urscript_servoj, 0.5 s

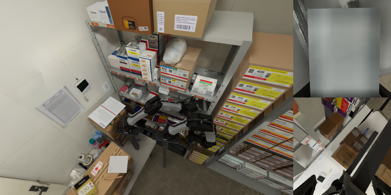R joints -93 125 56 -74 -23 -31, 59 -299 31, 42 72 -55, -79 -1 -61, 89. L joints -69 142 112 -40 -13 -31, 233 -332 23, 33 -22 -92, -58 -81 -1, 84. Camera -394 -204 1078, 58 21 -78, 21 -97 -11
servoj([-1.6182, 2.1739, 0.9733, -1.2986, -0.3931, -0.5455]) # right
rq_move(12) # right
servoj([-1.2075, 2.4814, 1.9466, -0.7026, -0.2284, -0.5351]) # left
rq_move(24) # left

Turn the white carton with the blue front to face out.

rq_move(10) # right
servoj([-1.2031, 2.4815, 1.9507, -0.6680, -0.2314, -0.5287]) # left
rq_move(63) # left
